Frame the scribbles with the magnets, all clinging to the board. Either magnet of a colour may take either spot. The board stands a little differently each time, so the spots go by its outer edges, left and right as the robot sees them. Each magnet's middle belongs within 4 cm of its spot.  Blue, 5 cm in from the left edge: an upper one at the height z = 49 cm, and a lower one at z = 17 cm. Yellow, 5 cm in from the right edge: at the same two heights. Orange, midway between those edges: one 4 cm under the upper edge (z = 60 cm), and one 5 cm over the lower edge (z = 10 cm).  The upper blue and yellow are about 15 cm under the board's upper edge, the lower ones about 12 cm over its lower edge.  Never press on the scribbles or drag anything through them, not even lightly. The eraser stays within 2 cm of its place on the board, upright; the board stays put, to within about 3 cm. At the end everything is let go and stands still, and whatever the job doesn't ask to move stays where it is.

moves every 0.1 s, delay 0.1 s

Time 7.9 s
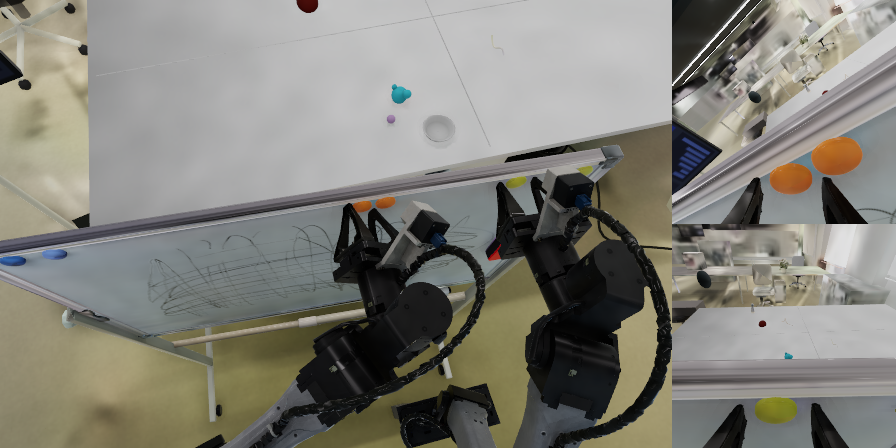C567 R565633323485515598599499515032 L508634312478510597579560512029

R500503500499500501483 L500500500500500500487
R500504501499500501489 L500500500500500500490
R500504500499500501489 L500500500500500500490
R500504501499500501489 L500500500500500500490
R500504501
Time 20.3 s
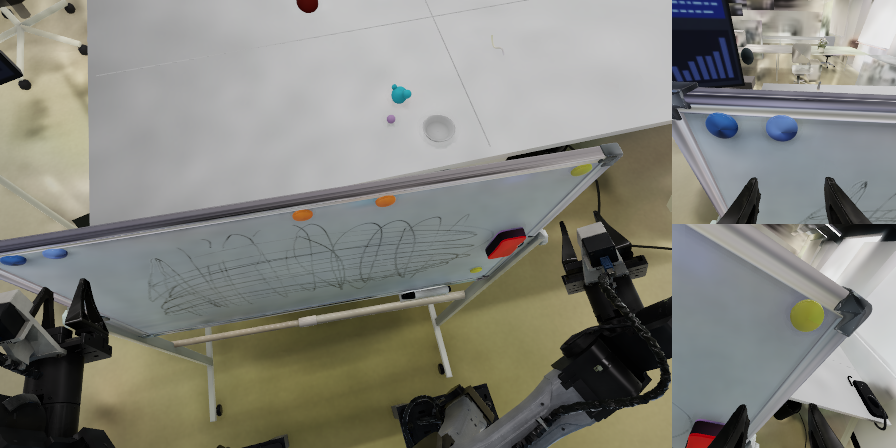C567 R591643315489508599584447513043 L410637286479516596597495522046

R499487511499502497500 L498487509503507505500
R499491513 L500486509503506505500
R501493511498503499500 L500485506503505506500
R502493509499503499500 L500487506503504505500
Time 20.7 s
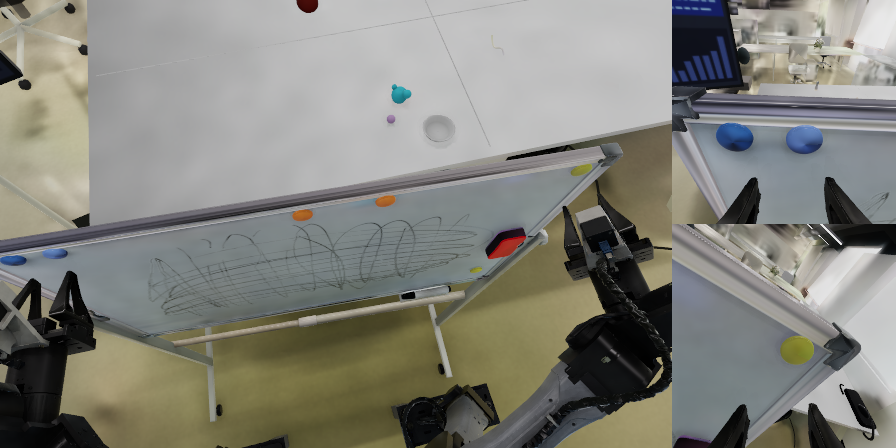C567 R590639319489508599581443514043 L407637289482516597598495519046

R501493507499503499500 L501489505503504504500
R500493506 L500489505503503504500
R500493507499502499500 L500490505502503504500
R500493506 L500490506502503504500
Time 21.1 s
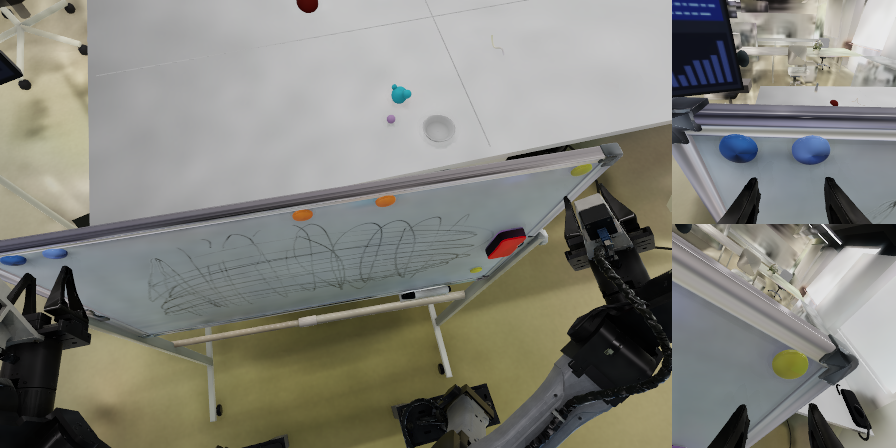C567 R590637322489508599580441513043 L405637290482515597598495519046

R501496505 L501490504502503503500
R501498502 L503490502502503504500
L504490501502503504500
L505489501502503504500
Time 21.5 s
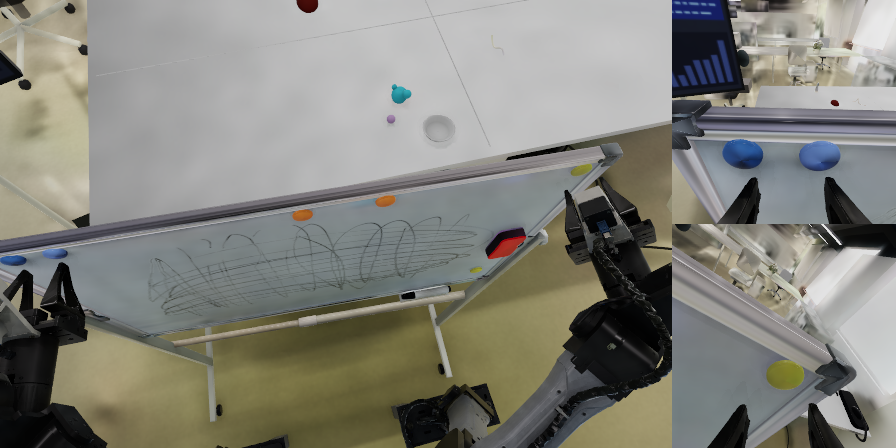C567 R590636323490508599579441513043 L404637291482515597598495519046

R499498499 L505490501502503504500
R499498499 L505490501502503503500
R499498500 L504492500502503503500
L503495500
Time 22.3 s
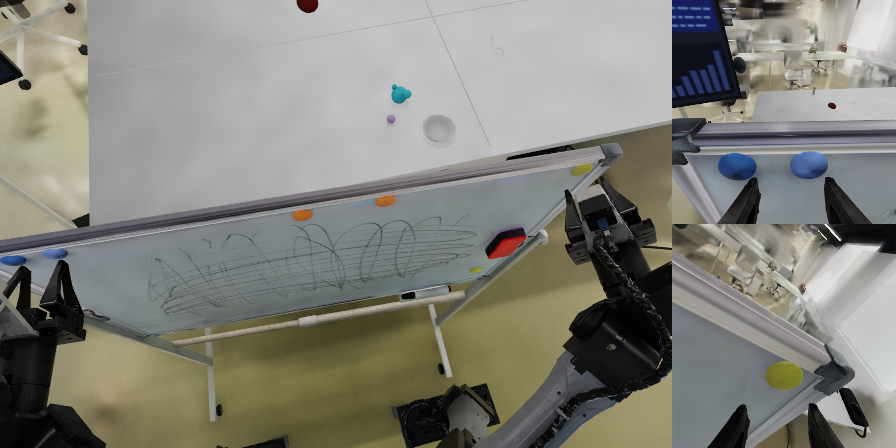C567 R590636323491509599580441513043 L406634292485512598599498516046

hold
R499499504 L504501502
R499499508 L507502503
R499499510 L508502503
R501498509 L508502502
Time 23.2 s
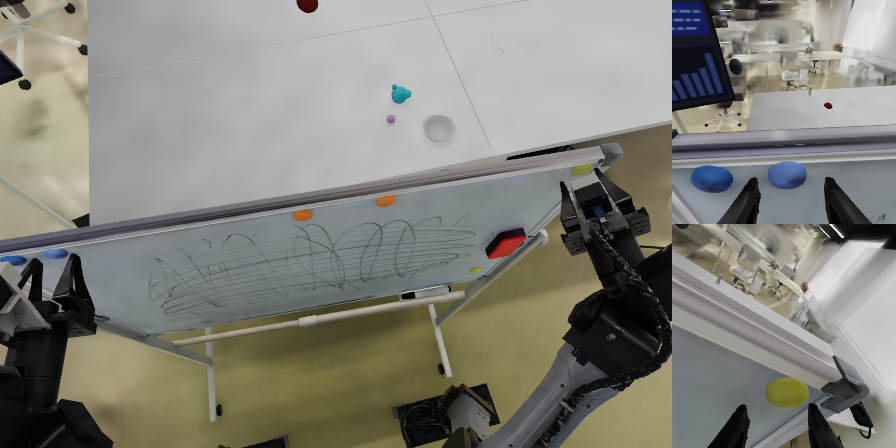C567 R589635327490510599580442514043 L410633294487512598599500513046

R500494502 L495505504499497498500
R502495501 L495505502500497498500
R502495500 L496504501500497498500
R501496500 L497504501500498498500
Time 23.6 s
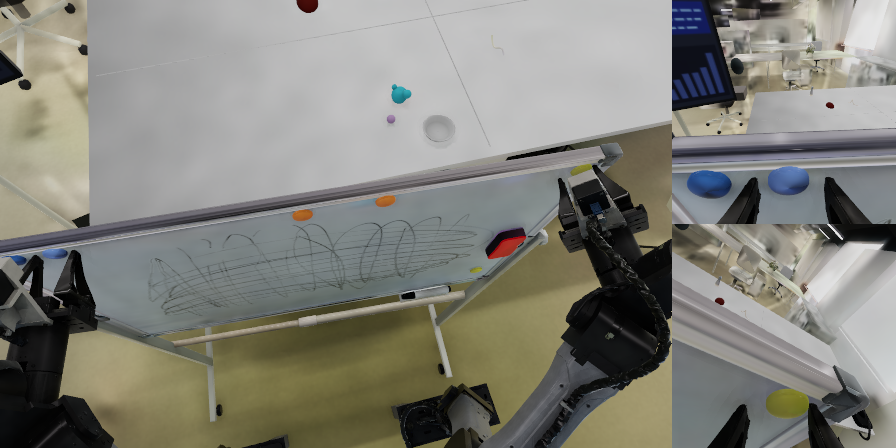C567 R588635327491510599581442513043 L409633295486512598599500515046

R501496500 L498505501499498498500
R501496500 L498505501499498498500
R501497500 L499504500
L499503499
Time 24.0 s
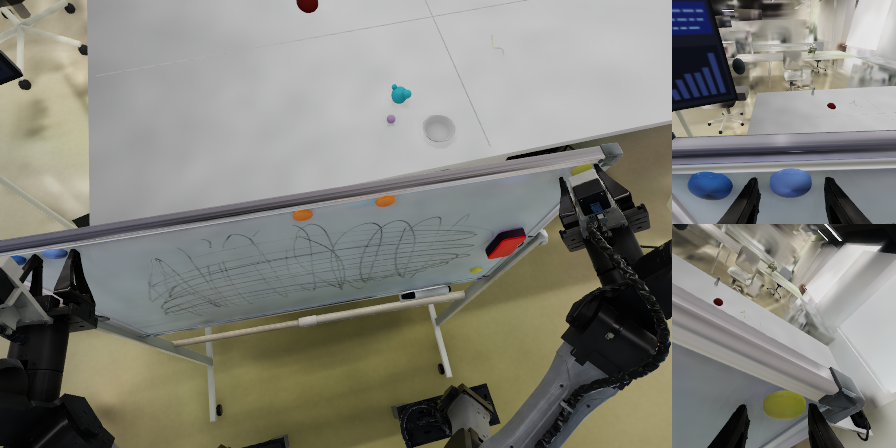C567 R589634327491509599580441513043 L408634295484513598599499516046

hold
hold
hold
hold
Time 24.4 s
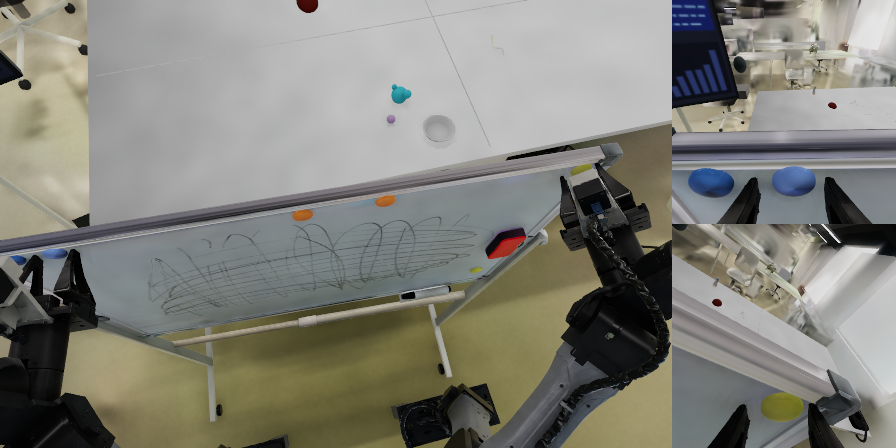C567 R589634327491508599580441512043 L408635295484513598599499516046

R500501500500500500473 L501500499500500500470
R500501500500500500473 L501501500500500499470
R500501500500500500485 L500501500500500499484
R500501500499500500490 L500501500500500500490
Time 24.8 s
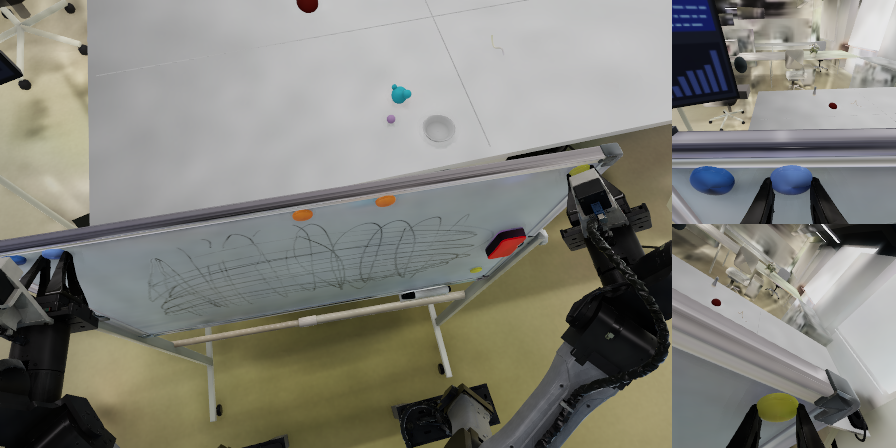C567 R589634328491508599580441512026 L408635295483513598599498517027

R500501500499500500490 L500500500500500500490
R500501500499500500490 L500500500500500500490
hold
hold
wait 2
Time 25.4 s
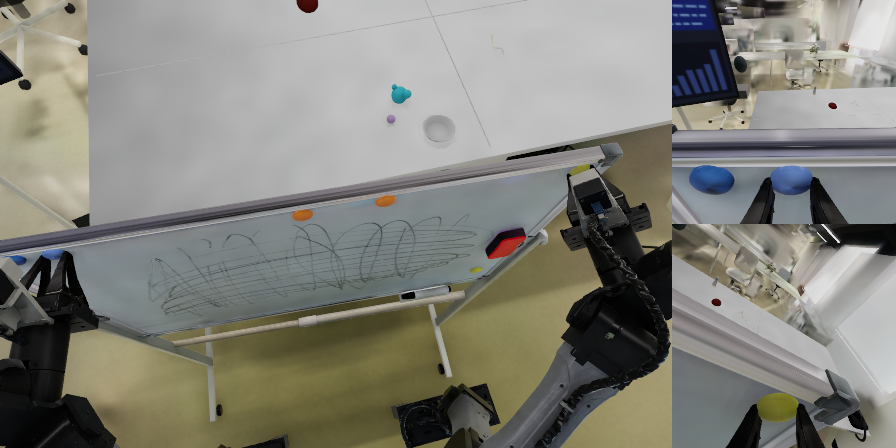C567 R589634328491508599580441512026 L408635295483513598599498517027

R501501494 L501500496
R502501488 L501500491
R502506478499499503490 L502501483
R500510468499499506490 L505501476
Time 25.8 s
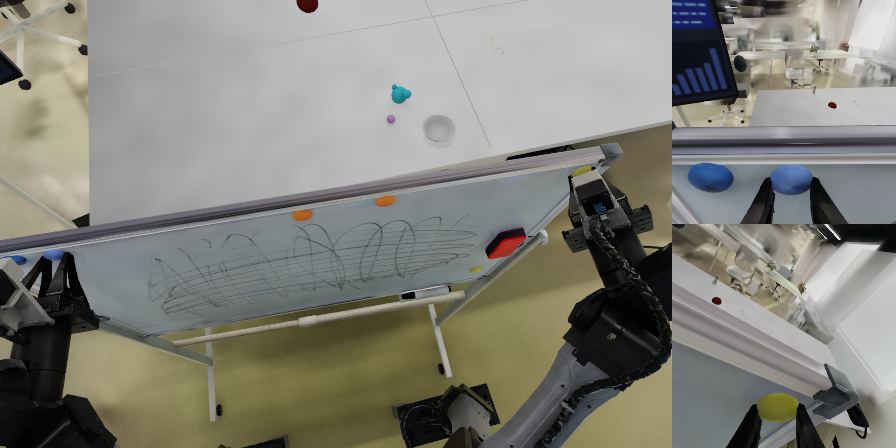C567 R591634325493510599581442511026 L408636294483513598598498517027

R494521472498498512490 L502510472
R489531481496496519490 L500520475499503500490
R490538492495496523490 L493533484497504500490
R494538498495497525490 L488537493497505501490
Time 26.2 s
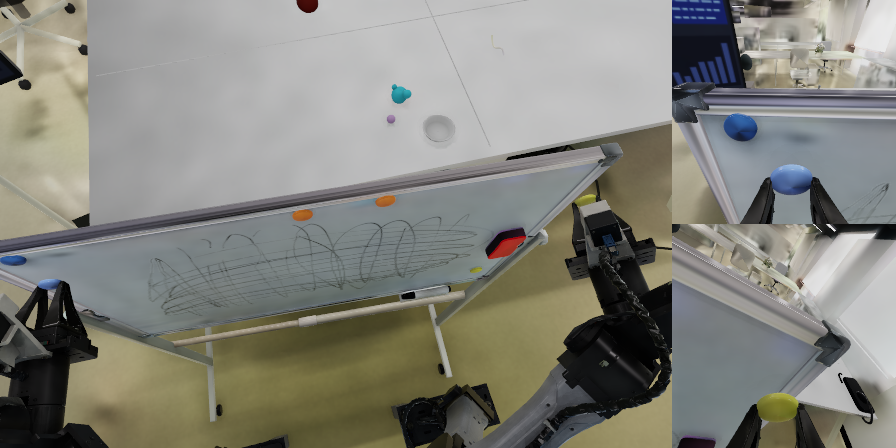C567 R590641317493511599587453512026 L407641284480514597598496521027

R496528500496498520490 L490529499498506502490
R495523499498498518490 L489526499500505504490
R495522498498498518490 L489524498501505506490
R495521498499499516490 L490521498501504506490
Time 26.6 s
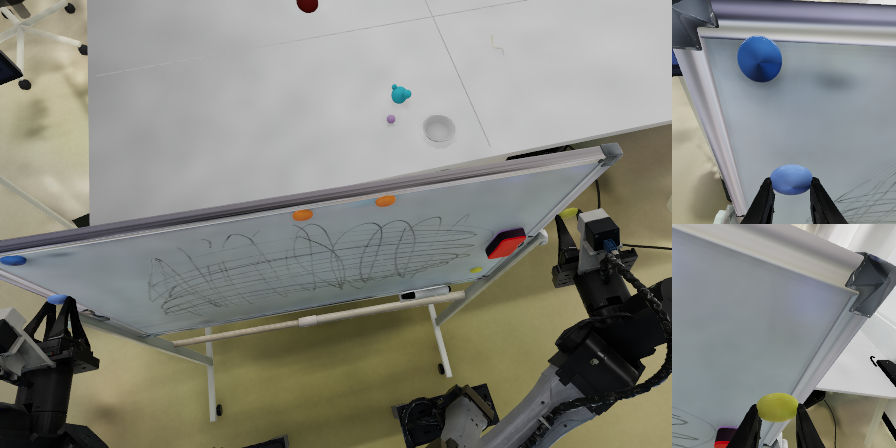C567 R589651317490515598595472514026 L402654283482518597598493519026

R494523501498499517490 L488520506500504506490
R494525504498499518490 L488515512501504507490
R494520504498498515490 L489512512501503506490
R494514511499498512490 L490509515500502505490
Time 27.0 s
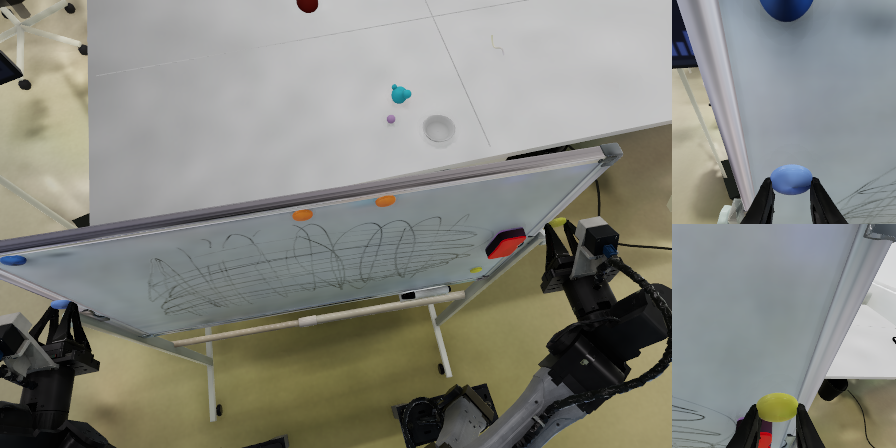C567 R589660318489517598599490513026 L398662285483519597598493519026

R493508516500498508490 L494502516501502505490
R494509519500499507490 L494499516501501505490
R498510518500501506490 L493500514501500504490
R500508514500502505490 L493501511
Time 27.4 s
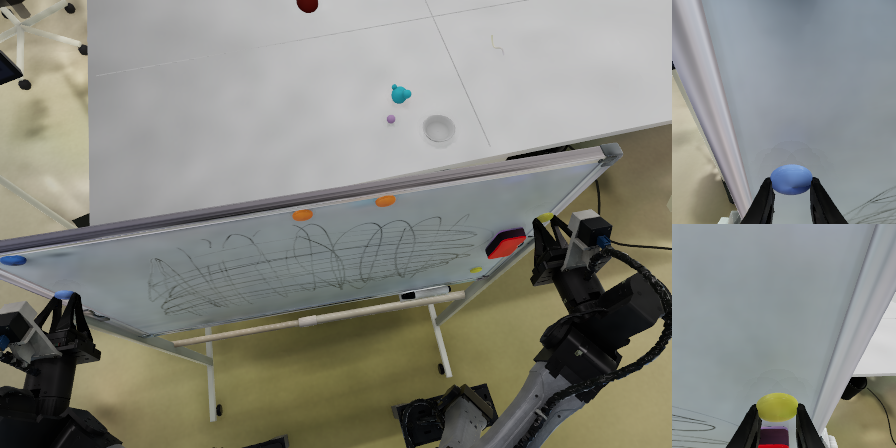C567 R586662322485518597599497516026 L397662289485518597599496516026

R501505512501501503490 L493501510
R501503511 L494501509
R500503511 L494501509
R499503511 L495500509
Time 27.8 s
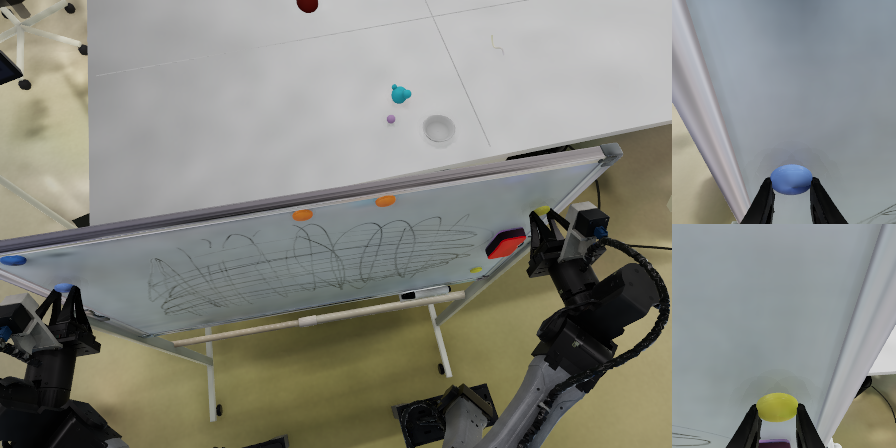C567 R586662325485517597599499515026 L396663291484518597599498517026

R499503511 L495500509
R500503508 L496499507
R499503507 L496498506
R499503507 L496498506
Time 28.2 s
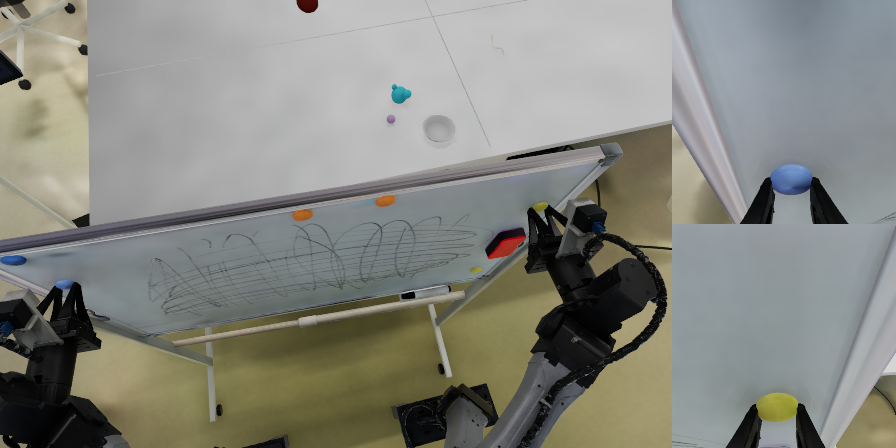C567 R586663326485517597599500515026 L396663292484518597599497517026

R500503507 L496498506
R499503507 L496498506
R499503507 L496498506
R499503507 L496498506
R500503507 L496498505
R499503507 L496498505
R500503503 L498498502
R500503499 L500498498
R500503499501500500520 L501498498500500501521
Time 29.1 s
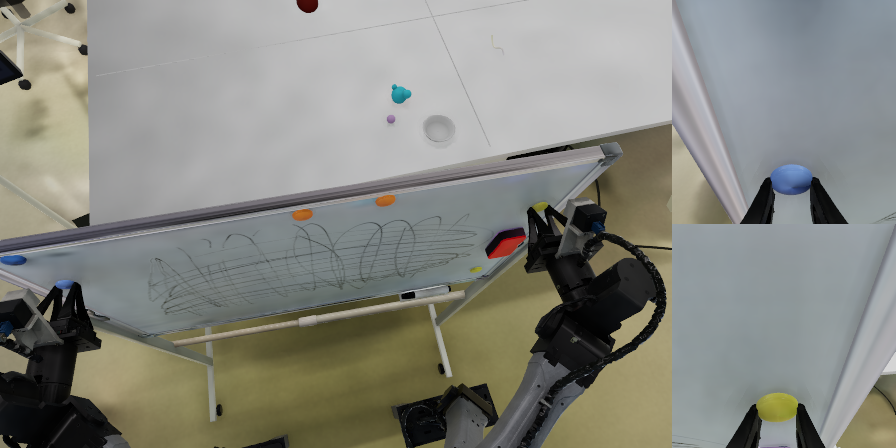C567 R586663326486517597599500515026 L396663292484518597599497517026

R500503499501500500520 L500499499500500501521
R499503500501500500514 L500499499500500501514
R499503500
R499503500
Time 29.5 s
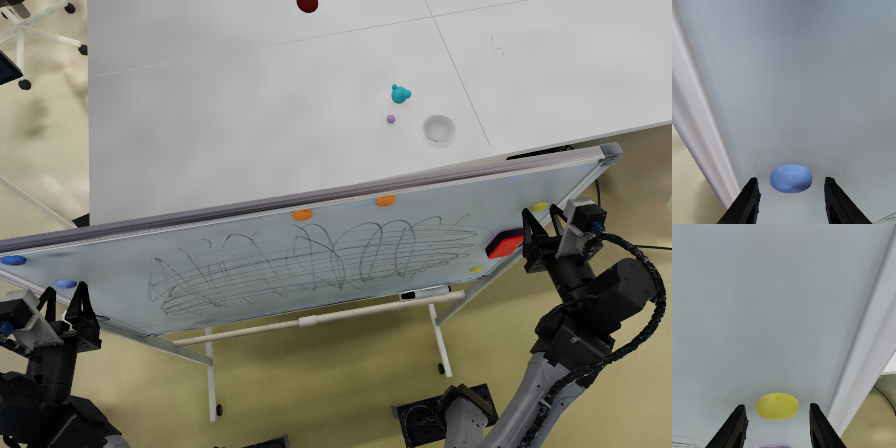C567 R586663326486518597599500515045 L396663292484518597599497517046

R500502499
R501501490 L501499496
R502499482 L502499492
R492494472 L503499488
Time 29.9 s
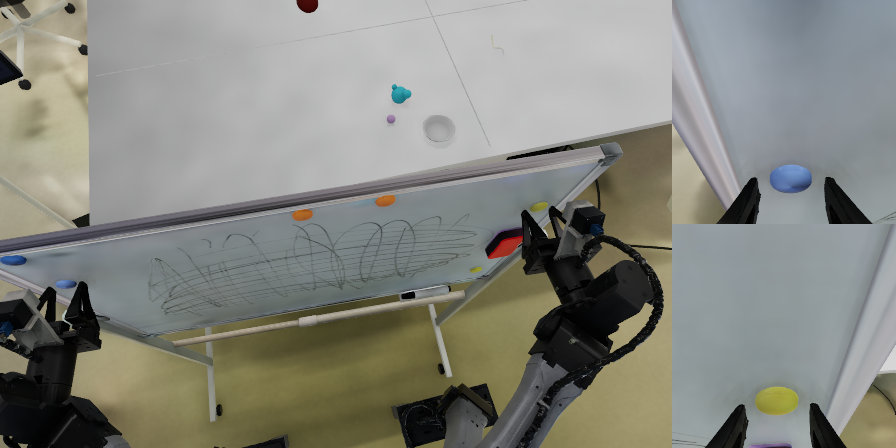C567 R587663324488517598599499513045 L396663292484518597599498517046

R480492466 L503500484
R478496474499495501500 L503502488
R472496480498496502500 L505501490
R467494486497496503500 L506499490499503499500
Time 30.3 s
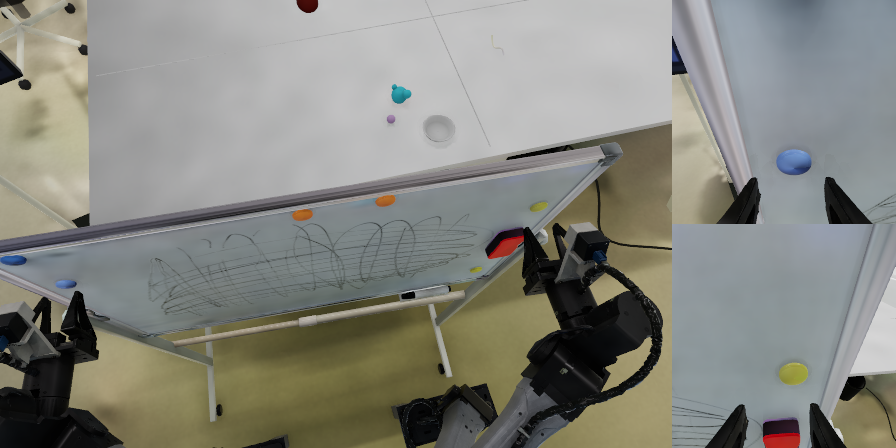C567 R582658315488513598599496512045 L396662287482517597598498518046

R463491487497497503500 L505497488499503500500
R461486488497499503500 L505491489
R461482489498502502500 L506483491500503501500
R464483490497503502500 L506477492501503502500
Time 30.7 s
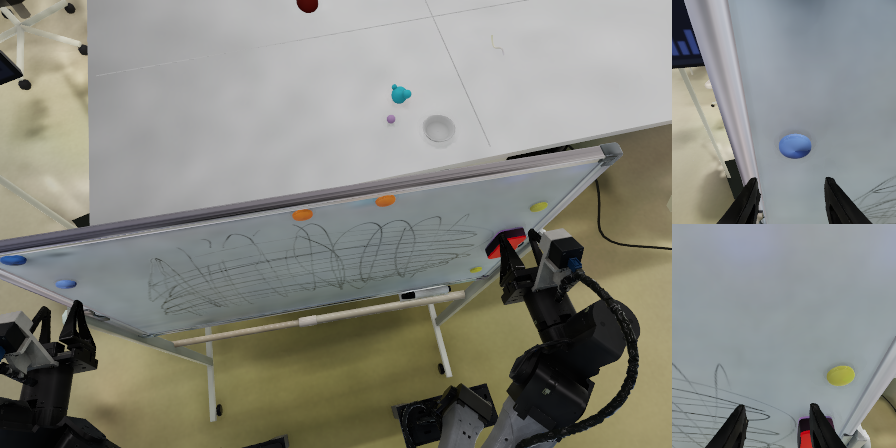C567 R567654311481513597598497519045 L397661284482519597598496519046

R469485492497506502500 L505474494501503502500
R475488494496509503500 L503476497
R477489494496510502500 L502477499
R481485493497512501500 L500478500
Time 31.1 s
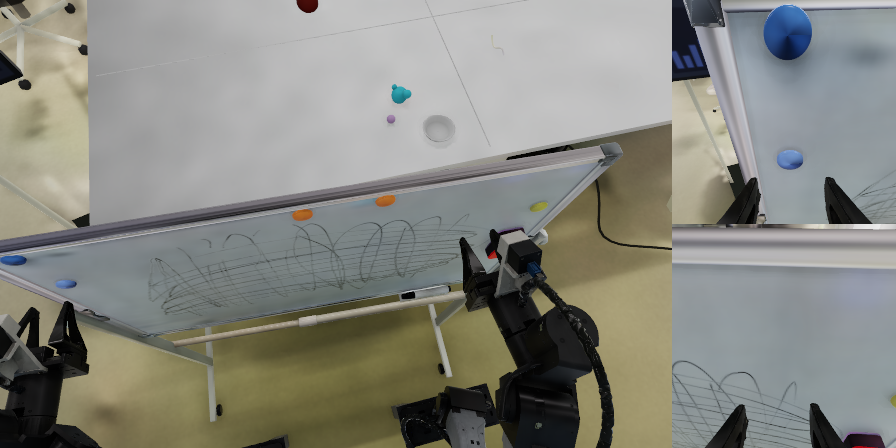C567 R550649308474514595596498527045 L398652283483517597598499518046

R484483495498514501500 L500479500
R486485498497515500500 L500479500
R486487501497516500500 L500479500
R486487501497516499500 L500479500
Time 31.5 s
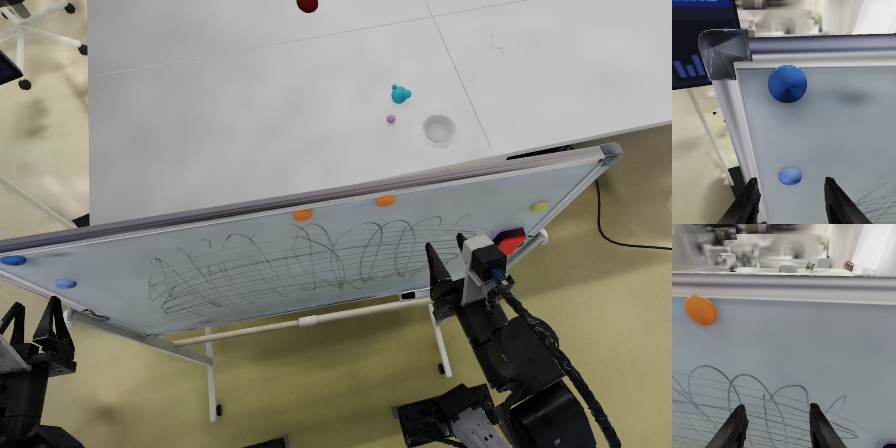C567 R537643305472514595596499528045 L398645283483517597598499517046

R486485500499516499500 L499479500
R484483501500514499500 L499481503
R484483502500513500500 L499484505
R486484502500511500500 L498488506
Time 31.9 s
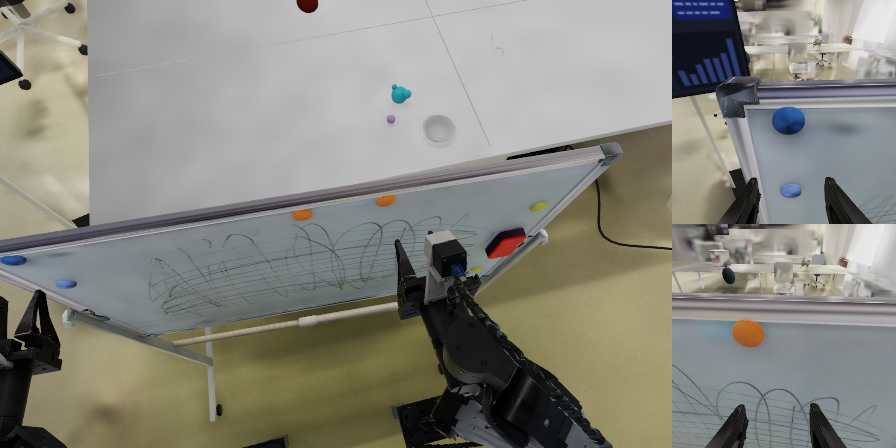C567 R525637305478516596598499522045 L397637283483516597598499517046

R489487501500509500500 L498491506
R493490505500507499500 L498495508
R496493508500506499500 L498498509
R498492508501504500500 L497499509
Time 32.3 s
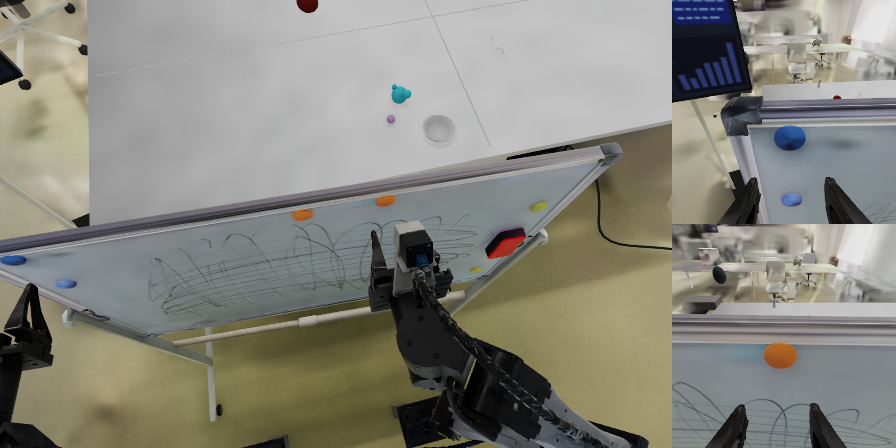C567 R519636307483517597598498518045 L397635284484517597599499516046

R497494507 L496498509
R497493507 L496498508
R496491507 L496497507
R495490507 L497497506
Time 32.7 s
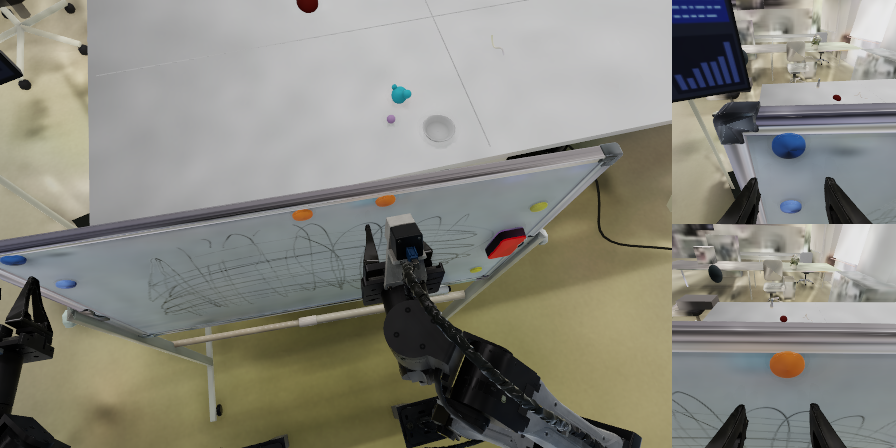C567 R518635309484517597599497516045 L397635286484518597599499516046

R494491507 L496496506
R495492506 L497497506
R496493504 L497498505
R498493502 L497498504
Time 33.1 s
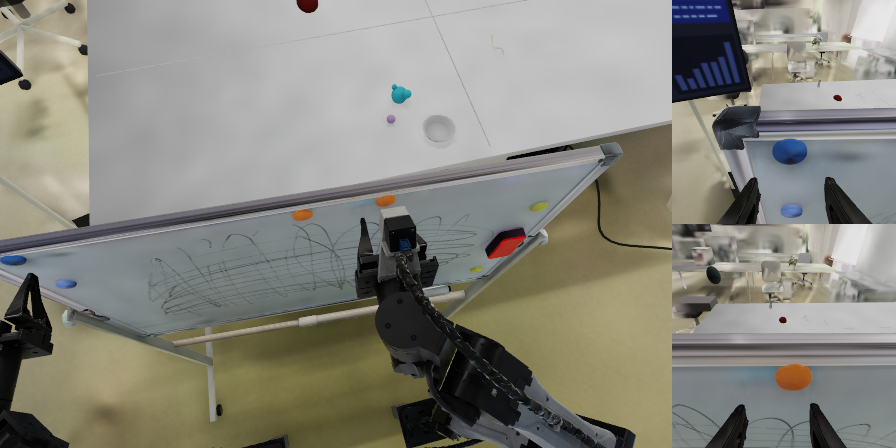C567 R516635310485517597599497515045 L396635287484518597599499517046

R499493501 L498498503
R499493501 L498498503
R499495501 L498498503
R499498501 L498498503
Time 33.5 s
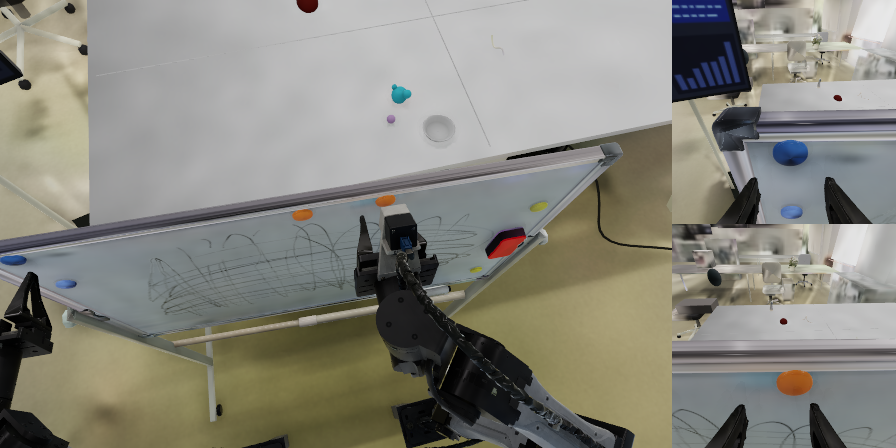C567 R516633311485516598599499516045 L396634288484518597599499517046

L499499502
hold
hold
hold
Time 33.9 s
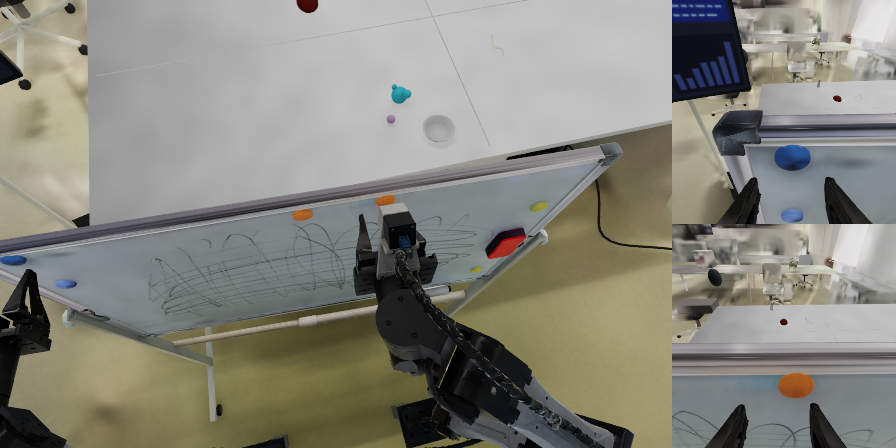C567 R516633311485516598599498516045 L396634288484518597599498517046

R505500503 L500500503
R508501505 L500500507
R510501506 L500500508
R508501503 L498500507
R504503503 L496499506
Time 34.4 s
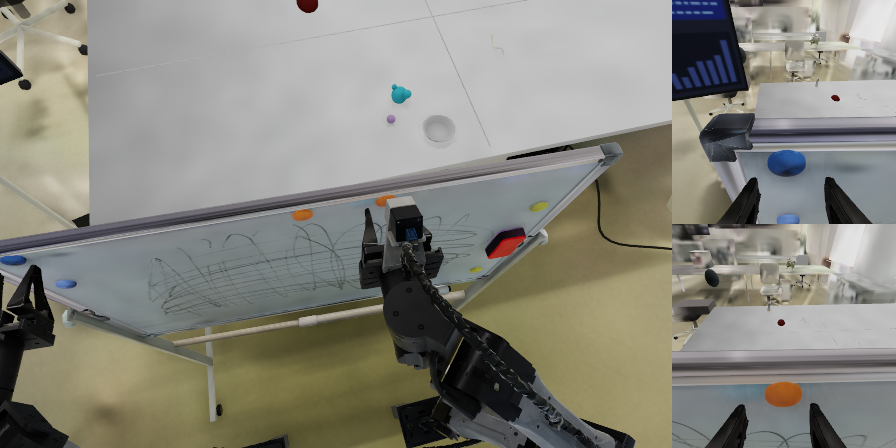C567 R519632313486515598599499514045 L396635290485519597599497516046

R500505505 L496499506
R497507507 L497499506
R496507508 L497499506
R495508506 L497499504
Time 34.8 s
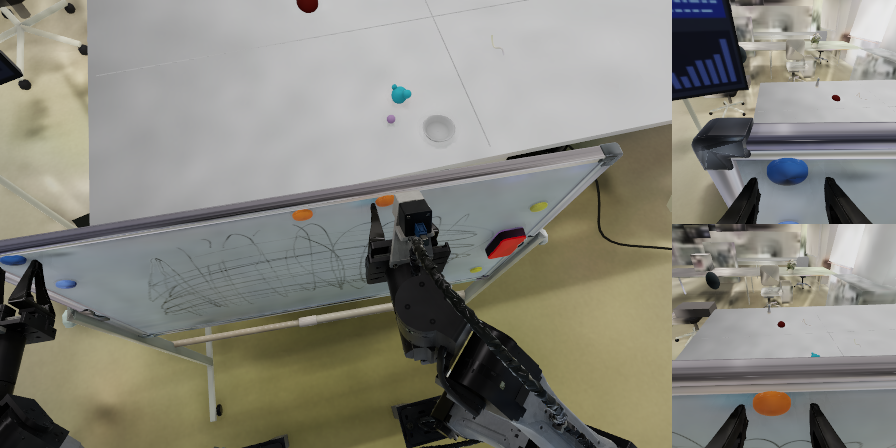C567 R520632315486515598599499515045 L396635292485519597599497516046

R494508504 L497499502
R495508502 L497499501
R496508501 L497499501
R497508501 L498500501
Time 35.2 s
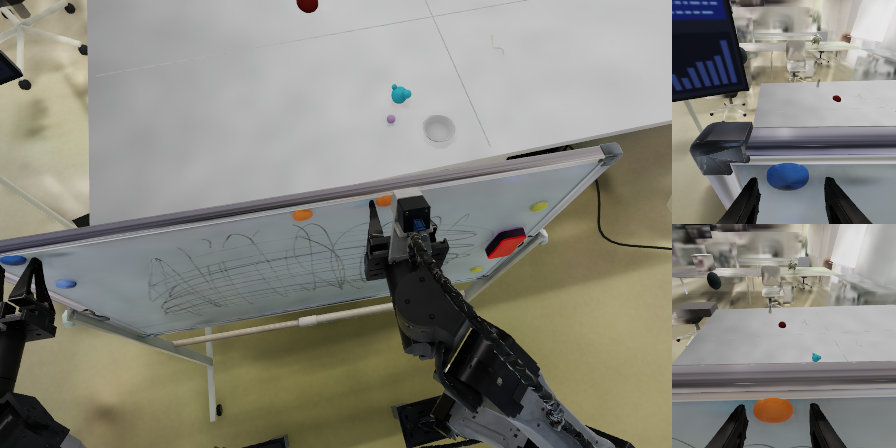C567 R519632315485515598599499515045 L396635293484518597599498516046

R497508501
R498506501
R499503500
hold
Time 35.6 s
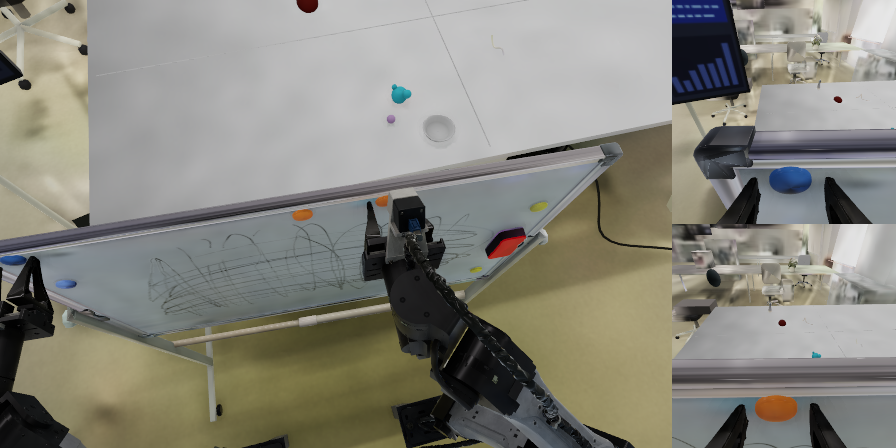C567 R519634316485516598599498516045 L395634293484517597599499517046

hold
hold
hold
hold
hold
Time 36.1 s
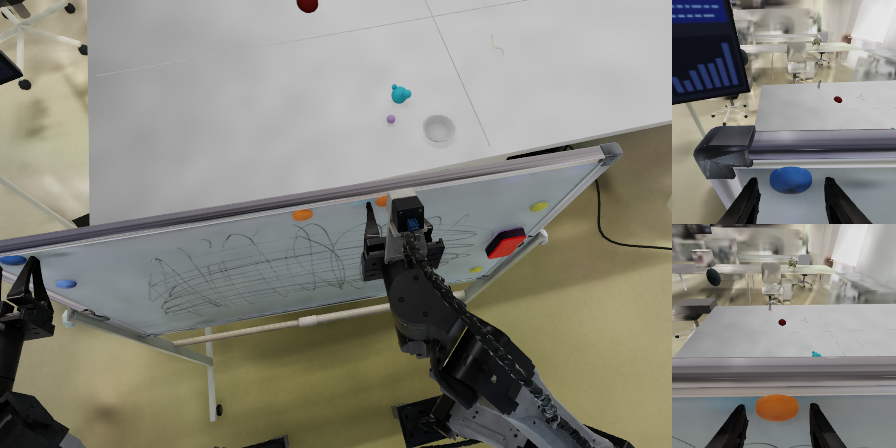C567 R518634316485516598599498516045 L395635293484518597599499517046

hold
R501499500500500500470 L500500500500500500470
R500500499500500500470 L500500500500500500470
R500499499500500500484 L500499500500500500484
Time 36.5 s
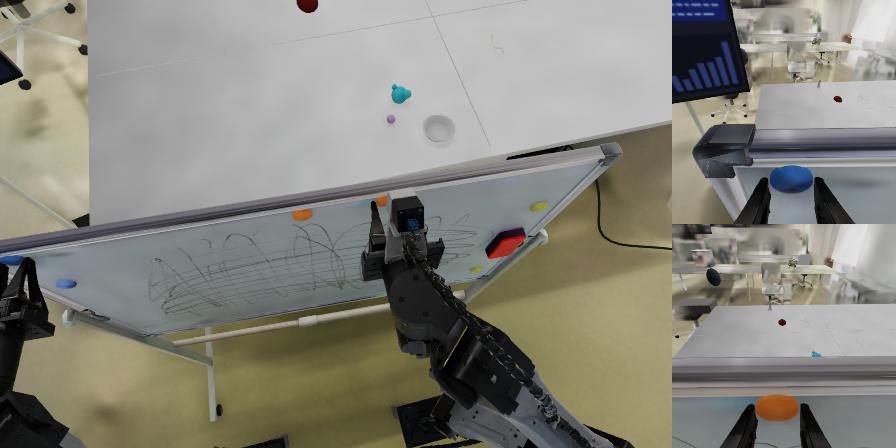C567 R518634316485516598599498516026 L395635293484518597599498517026

R501499500500500500490 L500499500500500500490
R502499500500501500490 L500500500500500500490
R501499500500500500490 L500499500500500500490
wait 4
R502499492 L502500494
R503500485 L502500488
R504510476 L505506479
R505521468 L508512471
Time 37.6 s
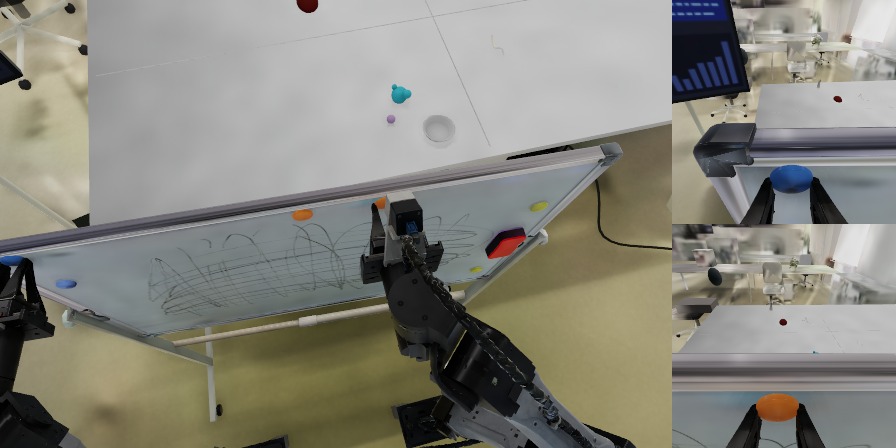C567 R518635311482515597598498519026 L394637290483518597598497518026

R506521478499504500490 L510510476
R504528488499506500490 L513515482500503502490
R500535494499506500490 L511523488500504502490
R496547491498505500490 L507533487500503501490
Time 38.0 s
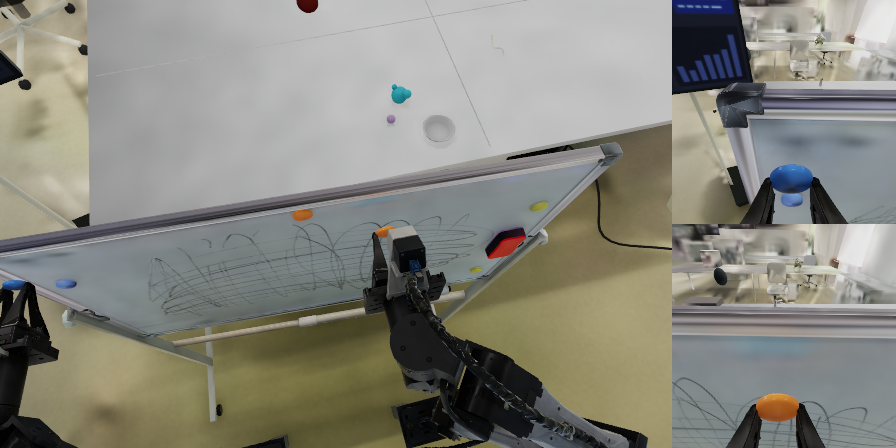C567 R518643305483517597598496518026 L397642284483519597598495519026

R497530493500504502490 L505521491501503503490
R498525496501504505490 L505518493501503505490
R498527497502505505490 L506520495502504507490
R495537496501504505490 L505530494501503506490
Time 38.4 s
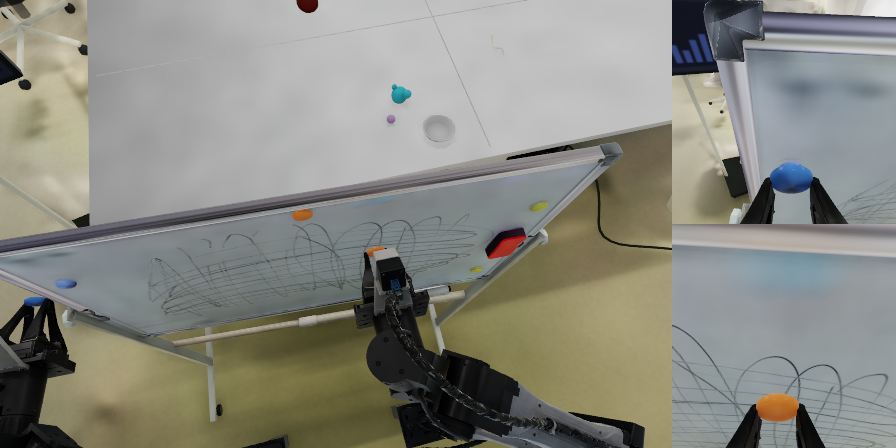C567 R516654303483518597598494518026 L397652282484521596598493518026

R495528497501503504490 L504522495501503505490
R495528499501503505490 L503520496502502506490
R495529498501503506490 L503522497502502507490
R493538497501503505490 L504531497502502506490
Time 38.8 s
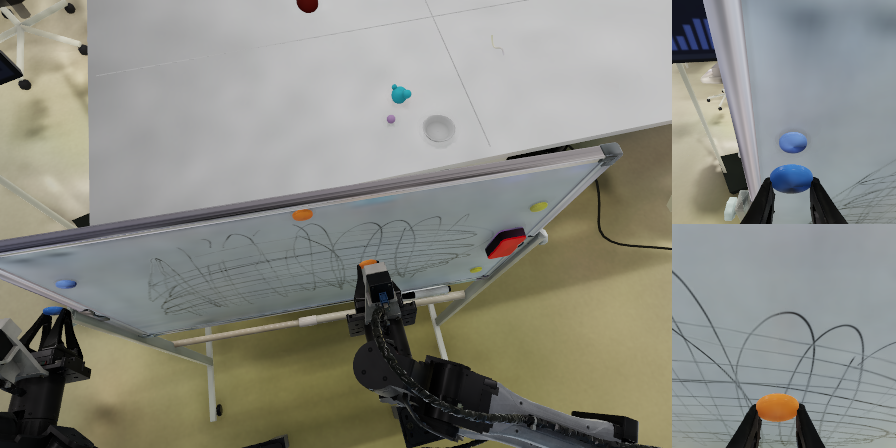C567 R513668302484519597598494518026 L398664281484522596598493518026

R494528498501503504490 L503521498502502506490
R494528499501503505490 L502520498502502506490
R494529499501503506490 L502521498502502507490
R492539498501503504490 L503529497501502506490
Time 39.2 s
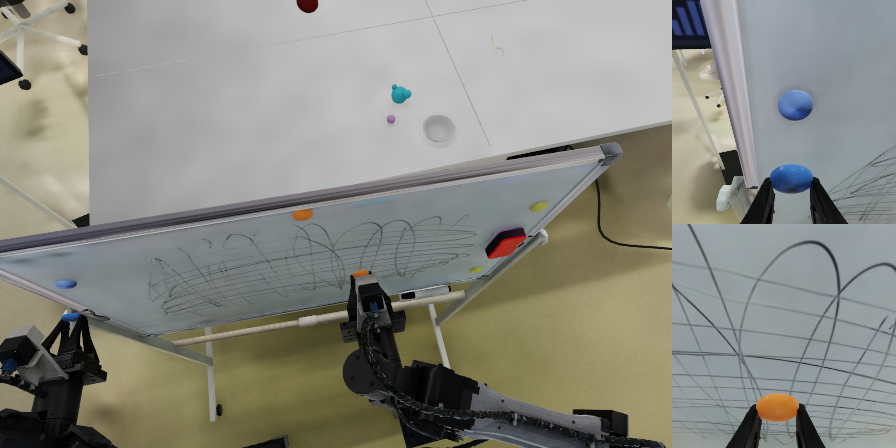C567 R511679301484520597598494518026 L398674281484522596598493518026

R494530498501503504490 L502522497501502506490
R494529499501503504490 L501521498502502506490
R493531499501503505490 L502523498502502507490
R493540498501503504490 L503530497502502506490
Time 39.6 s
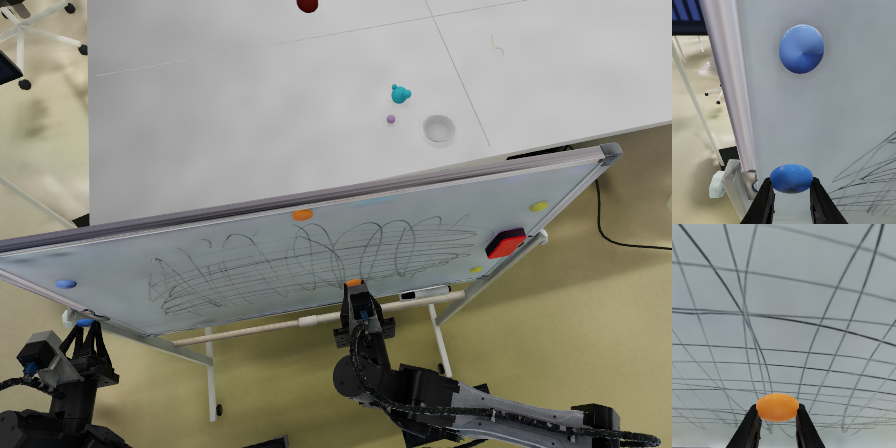C567 R509688301484520597598495517026 L398683281484522596598493518026

R494532498501503503490 L502522498502502506490
R494530498501503505490 L501520498502502507490
R494530498502503506490 L501521498502502508490
R493539498501503505490 L502530498501502506490
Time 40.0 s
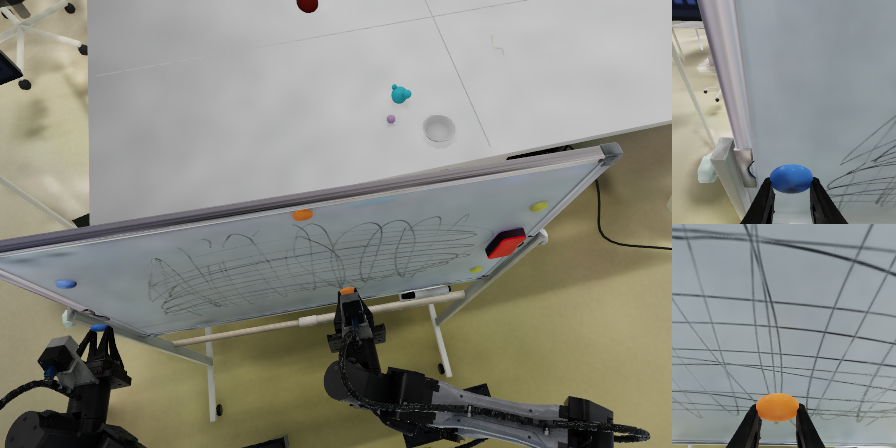C567 R506700300484520597598495517026 L398693280484522596598493518026

R495532498501503504490 L502524498501502505490
R494528498502503505490 L500523498502502506490
R494529498502503506490 L500525498502502506490
R494538498501503505490 L501533498501502505490
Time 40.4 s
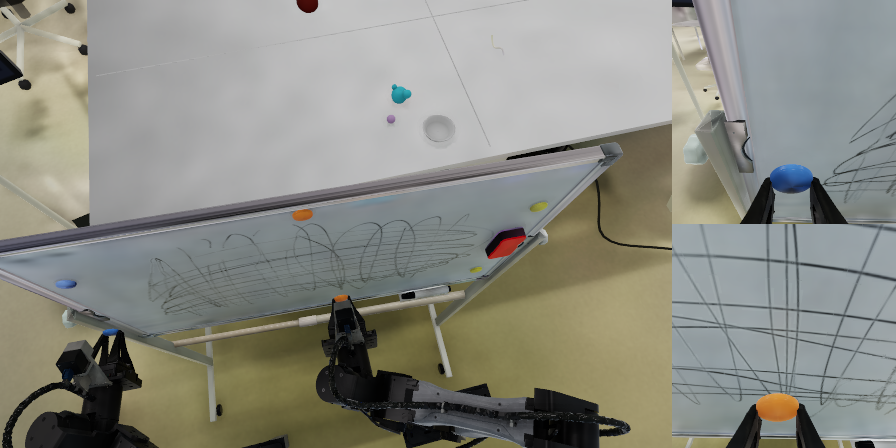C567 R503712299484521596598494518026 L398703280484523596598494518026

R497530498501503504490 L501524499501502505490
R496528498502503506490 L500522499502502506490
R495529498502503507490 L500524499502502507490
R494538497502503505490 L500532498502502506490
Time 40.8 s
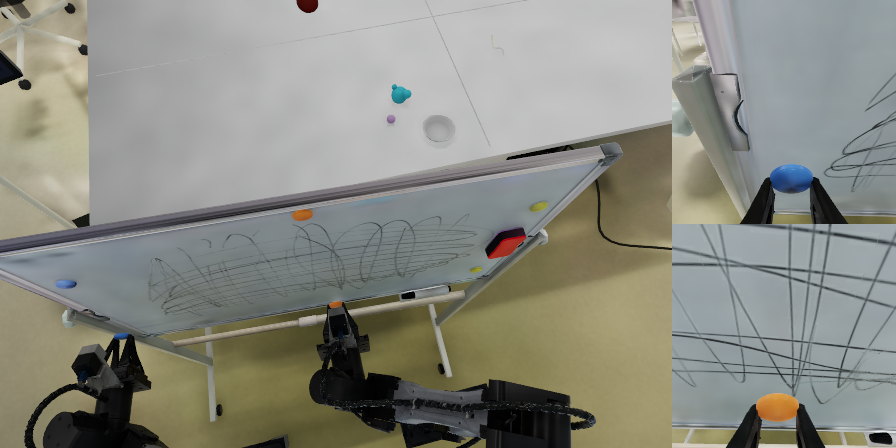C567 R500724299484522596598494517026 L398714280485524596598493517026

R497529498501503505490 L501524498501502506490
R496526499502503507490 L500520500502502507490
R495527500502503508490 L499520502503502509490
R495538500502503505490 L500530503502502507490
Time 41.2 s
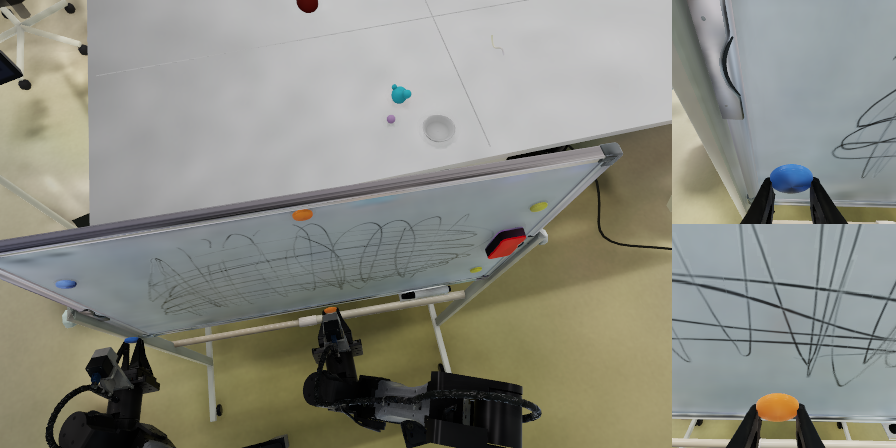C567 R497736298484522596598494517026 L398725279485524596598493517026

R498529499502502504490 L501522502502501506490
R496525502502502506490 L498515506503501509490
R494525506502503508490 L496513511503501510490
R492534508501503505490 L497523514502501507490
